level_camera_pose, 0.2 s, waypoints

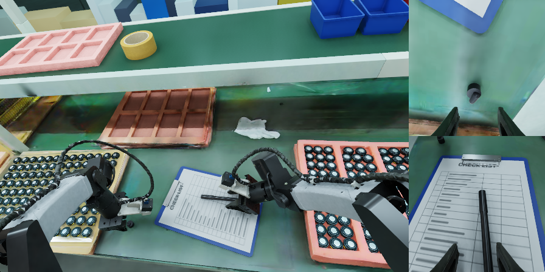R -16 668 307, -78 61 14, 19 2 98, 46. L -349 658 254, -1 100 -2, 13 -2 -99, 47. Camera 708, -11 75 65, 99 15 0
R496667327422561514519502598046 L413665314499600498513498401047

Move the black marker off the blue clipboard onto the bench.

R495667328421560513518502598046 L414667314499600499514499401046
